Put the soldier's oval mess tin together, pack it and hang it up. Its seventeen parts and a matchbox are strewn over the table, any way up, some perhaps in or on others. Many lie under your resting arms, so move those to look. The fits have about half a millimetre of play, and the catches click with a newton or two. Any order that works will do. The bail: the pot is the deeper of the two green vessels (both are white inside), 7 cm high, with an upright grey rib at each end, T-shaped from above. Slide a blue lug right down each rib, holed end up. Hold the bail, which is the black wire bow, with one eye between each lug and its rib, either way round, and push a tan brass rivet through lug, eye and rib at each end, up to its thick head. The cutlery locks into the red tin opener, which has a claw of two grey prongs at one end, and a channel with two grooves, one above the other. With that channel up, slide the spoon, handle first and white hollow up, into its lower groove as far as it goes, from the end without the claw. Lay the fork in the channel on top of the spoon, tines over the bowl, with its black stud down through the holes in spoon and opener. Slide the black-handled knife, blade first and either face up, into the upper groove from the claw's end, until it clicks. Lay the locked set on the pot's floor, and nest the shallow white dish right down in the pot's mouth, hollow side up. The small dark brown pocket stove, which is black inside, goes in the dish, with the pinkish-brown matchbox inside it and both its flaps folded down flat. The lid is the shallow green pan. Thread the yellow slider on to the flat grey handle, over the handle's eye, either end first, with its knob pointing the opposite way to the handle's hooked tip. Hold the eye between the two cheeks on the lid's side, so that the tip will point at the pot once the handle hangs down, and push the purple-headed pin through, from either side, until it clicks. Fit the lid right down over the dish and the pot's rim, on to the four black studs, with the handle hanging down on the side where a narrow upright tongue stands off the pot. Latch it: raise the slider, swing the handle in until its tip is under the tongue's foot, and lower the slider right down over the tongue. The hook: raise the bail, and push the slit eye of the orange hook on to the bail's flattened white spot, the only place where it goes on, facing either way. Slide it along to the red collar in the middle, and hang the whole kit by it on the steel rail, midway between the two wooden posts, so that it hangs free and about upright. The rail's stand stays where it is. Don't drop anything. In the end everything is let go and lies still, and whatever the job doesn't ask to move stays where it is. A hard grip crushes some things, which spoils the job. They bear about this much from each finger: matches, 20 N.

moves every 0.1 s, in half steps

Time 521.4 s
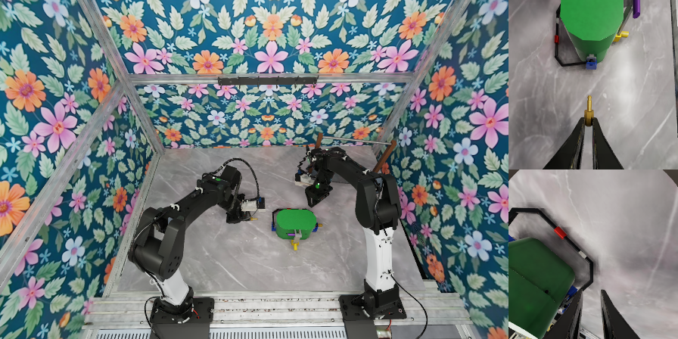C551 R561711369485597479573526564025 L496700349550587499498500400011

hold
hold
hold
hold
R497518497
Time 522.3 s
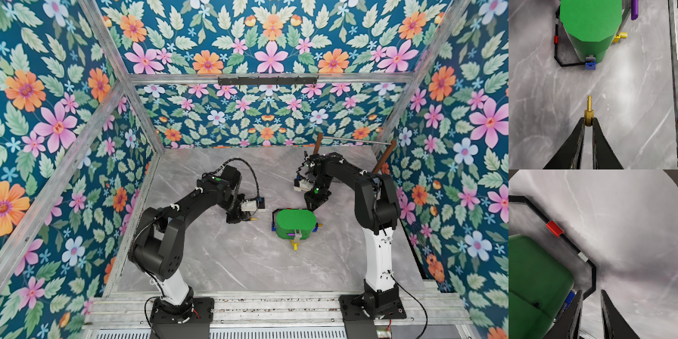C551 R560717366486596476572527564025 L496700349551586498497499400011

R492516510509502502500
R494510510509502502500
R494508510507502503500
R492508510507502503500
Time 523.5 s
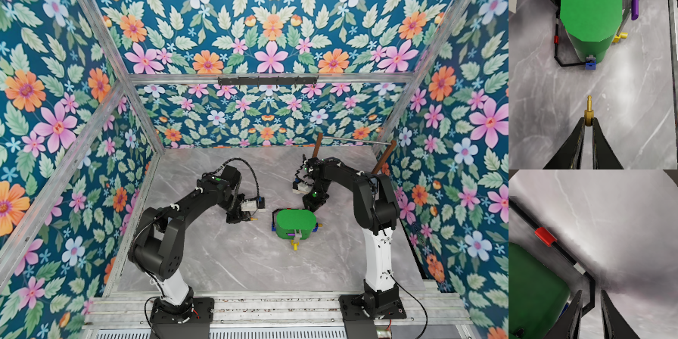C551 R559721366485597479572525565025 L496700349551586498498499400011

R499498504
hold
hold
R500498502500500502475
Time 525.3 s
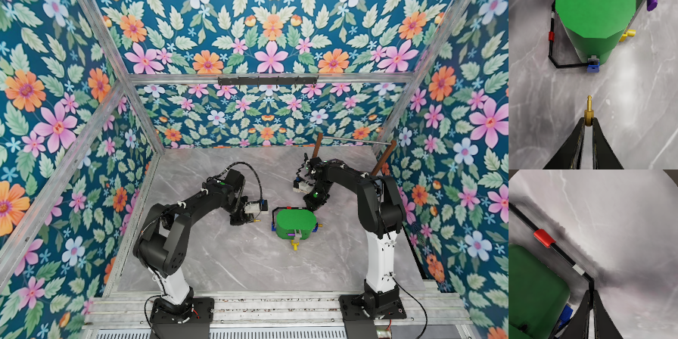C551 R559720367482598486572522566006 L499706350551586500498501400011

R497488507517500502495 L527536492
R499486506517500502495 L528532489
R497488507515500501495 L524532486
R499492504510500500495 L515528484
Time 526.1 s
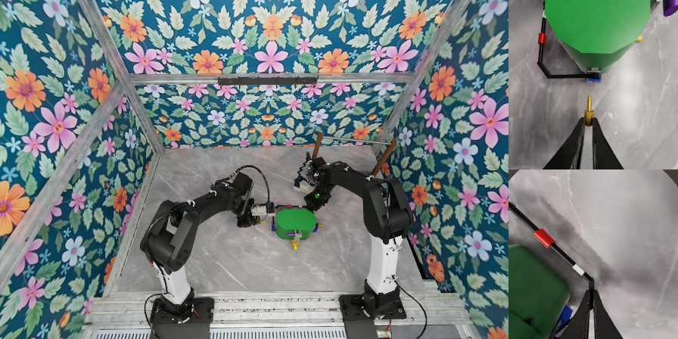C551 R559718368480598494571518567006 L505709350551586500498501400011

R500496502 L516514488
L512510491
L506510492
L506508492
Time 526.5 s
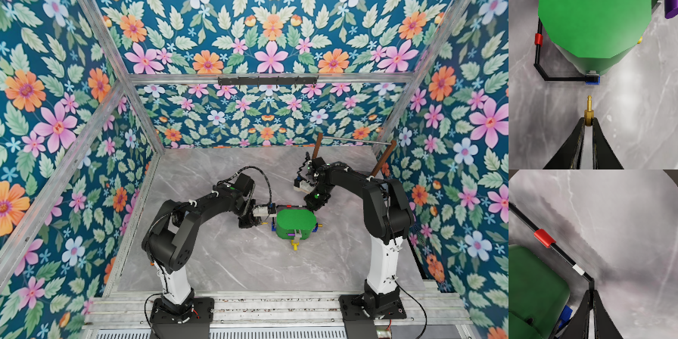C551 R559718368481598495571517568006 L506710350551586500498500400011

L506508492
L506508492
L504506493
L501506496
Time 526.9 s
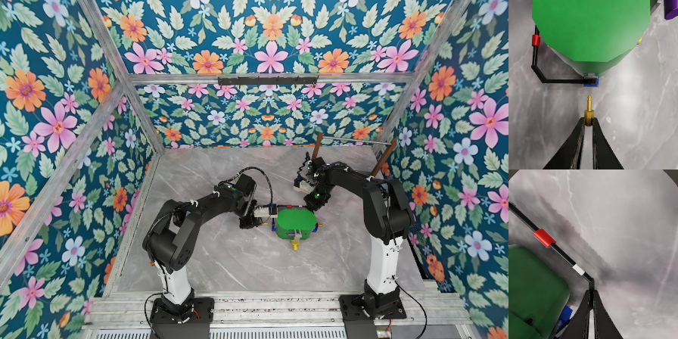C551 R559718368481598496572517568006 L507711349551586499498500400011

L499504496
L500504498
L499502496
L499502496
L499502496
hold
L498502499
L498502499
hold
L498502499
hold
hold
hold
L497502497
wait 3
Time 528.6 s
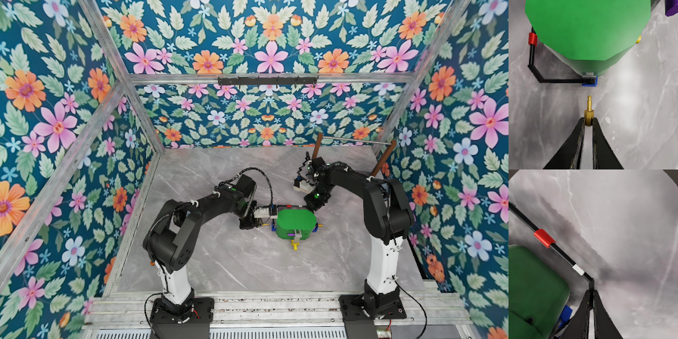C551 R559718368481598496572516568006 L507711349550586499498500400011

hold
L504500499500500502490
L506502501
L510502500499500504490
L512504499
L511500502
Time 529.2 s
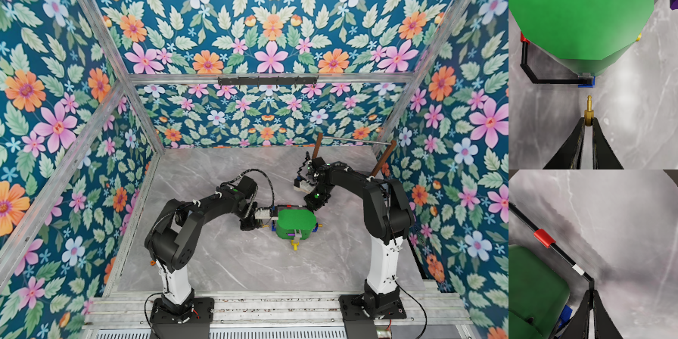C551 R559718368481598496572516568006 L507713347549587497497499400011

L510494506
L508490508
L508490508
L508490508
L508490508
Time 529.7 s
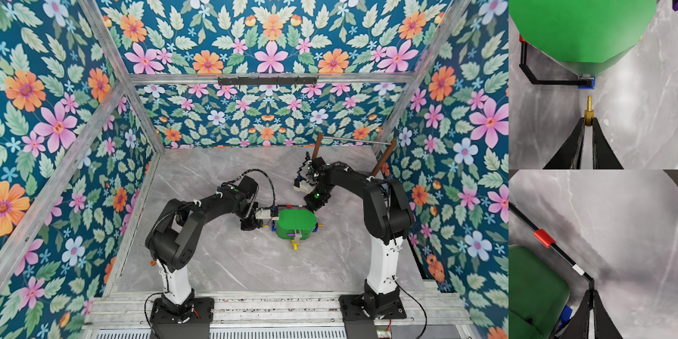C551 R559718368481598496572516568006 L507713348548587498497499400011

L506494507
L503498503
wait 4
L502498501
L504498501
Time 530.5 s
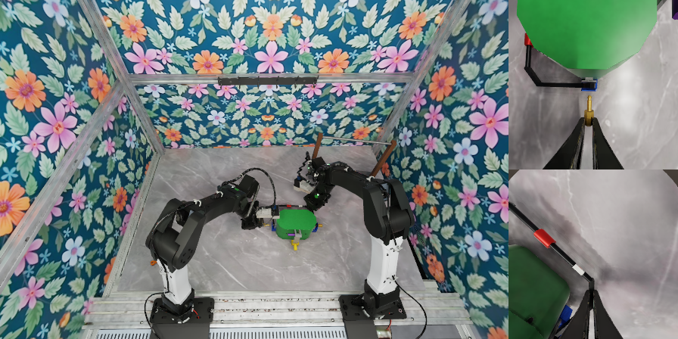C551 R559718368481598496572516568006 L508712349549587498498499400011

L505498503
L505498503
L503500503
L503500503
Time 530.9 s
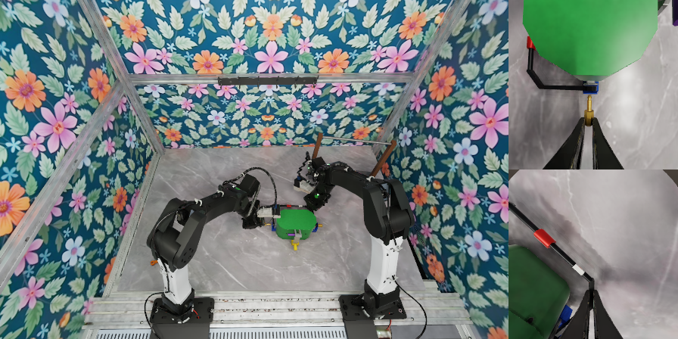C551 R559718368481598496572516568006 L509712349549587498497500400011

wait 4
L500500498
hold
L501498498
hold
hold
L501498498
L501498498
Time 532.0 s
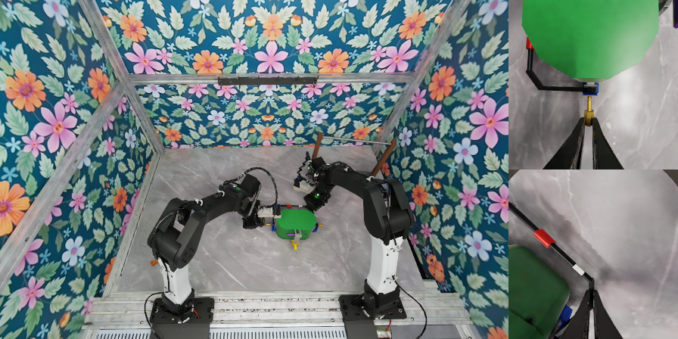C551 R559718368481598496572516568006 L509712349549587498498499400011

L503498497
L504498499
L504498499
L506498501
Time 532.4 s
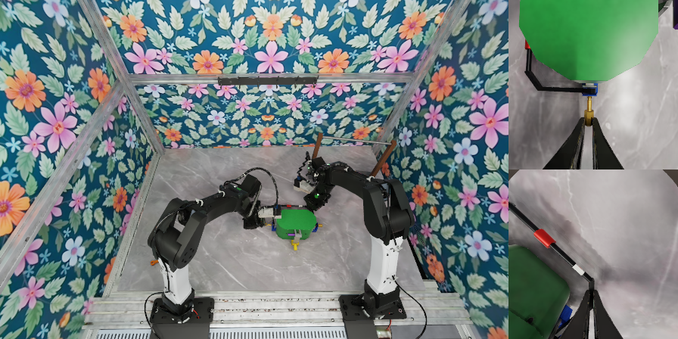C551 R559718368481598496572516568006 L510712349548588498498499400011

L508498500
L508498500
L510496500
L510496500
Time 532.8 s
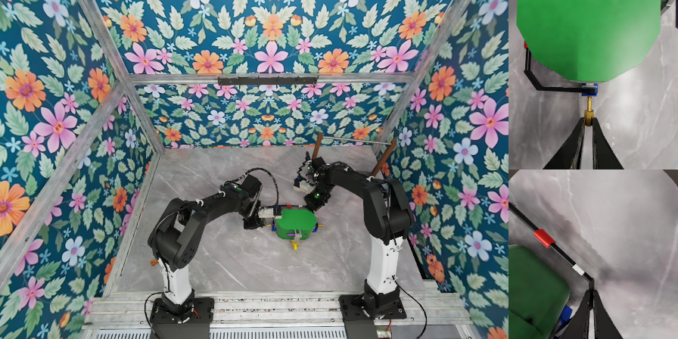C551 R559718368481598496572516568006 L510712349548588498498499400011

L511496502
L511496502
L511496502
L511496502
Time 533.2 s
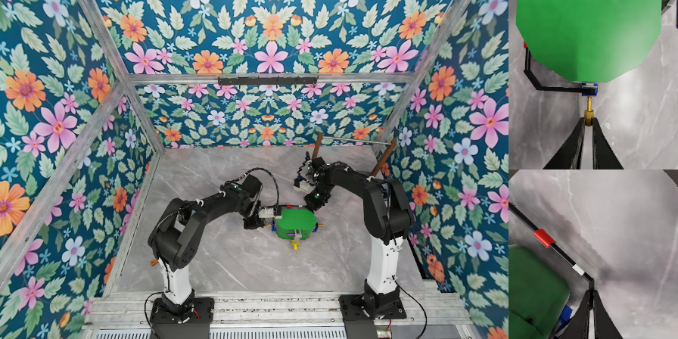C551 R559718368482598496572516568006 L510712349547588498498499400011

L509496502
L509496502
L509496502
L509496502
L509496502
L509496502
L508496500
L508498500
L507496503
L506498501
L503496503
L499496504
L495496505
L493494506
L491494504
L489494505
L489494505
L491494504
L491494504
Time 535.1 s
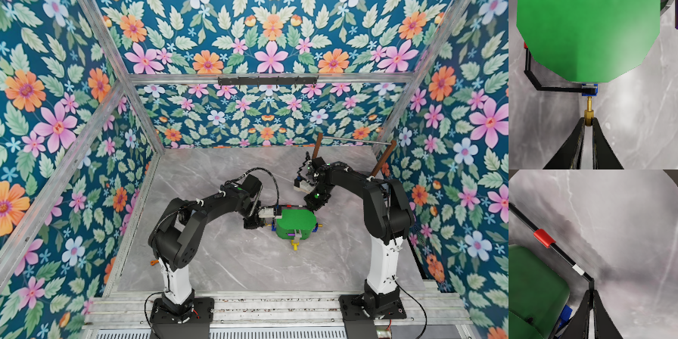C551 R559718368482598496572516568006 L510712349547588498498499400011

L491494504
L490494502
L492496500
L485502497501498506490
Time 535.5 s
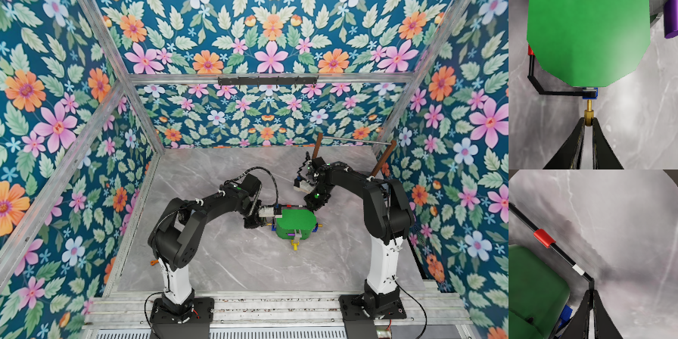C551 R559718368481598496572516568006 L511711349551586498496499400011

L485502497501498506490
L485502497499496506490
L485502497499496506490
L487502497499496506490
L487502497499498506490
L489504496499498506490
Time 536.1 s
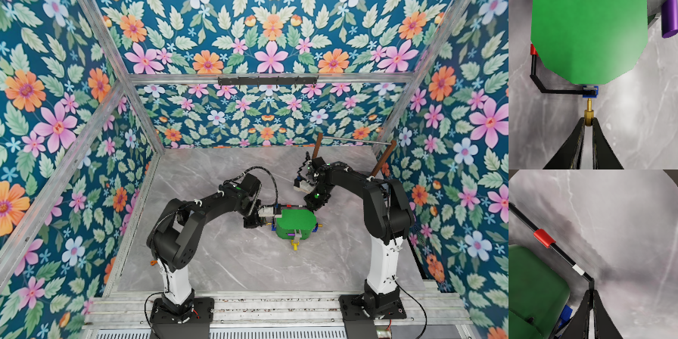C551 R559718368481598496572517568006 L510710349550586498496500400011

L491506498
L493508496
L495506497
L497506497
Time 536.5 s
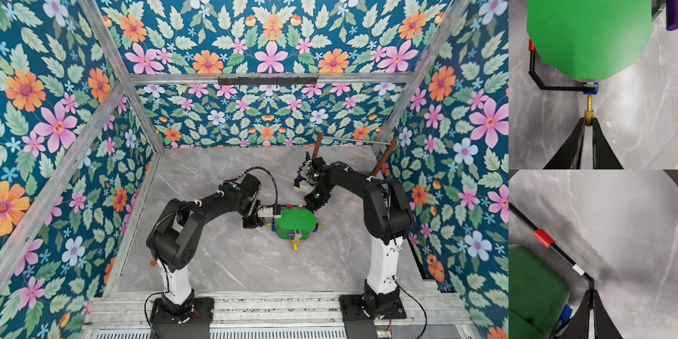C551 R559718368481598496572517568006 L509711349548588499497500400011

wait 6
L502504500
L504504499
L507502496
L510502498
L510502498
L510502500
L510502500
L512502499
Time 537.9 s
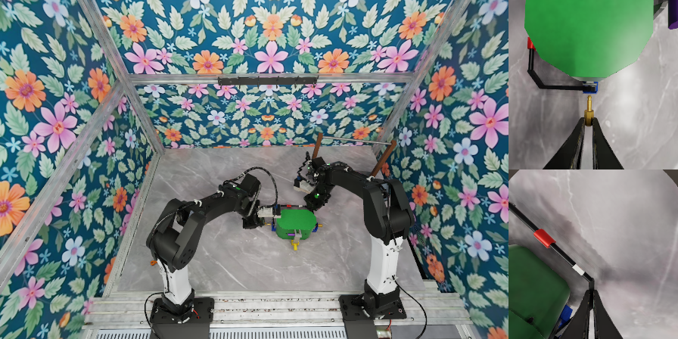C551 R559718368481598496572517568006 L509711349548588499498500400011

L513502501
L515502501
L515502501
L515502501
